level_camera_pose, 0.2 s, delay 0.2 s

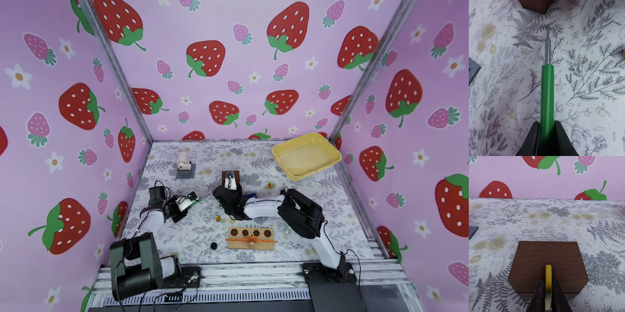R -17 817 515, -3 35 94, 100 -1 3, 6. L -218 849 400, 40 76 51, 52 27 -81, 13. Camera 911, 0 77 64, 100 0 0
R496704379497535594600499503006 L445712350540576551552527419013

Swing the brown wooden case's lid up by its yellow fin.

R496700383497558582600499504004 L445712350540576551553527419000
